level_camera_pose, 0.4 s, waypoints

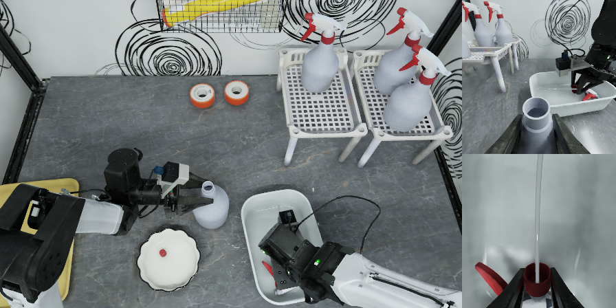R 137 813 187, -5 96 29, 98 -1 20, 31. L -47 720 318, 100 8 3, 3 0 -100, 36. Camera 845, 0 87 50, 100 0 0
R534703297495596529598499520031 L488680329600508503503500400036

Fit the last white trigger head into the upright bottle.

R534683297494595532598500519024 L488680329600508503503500400030
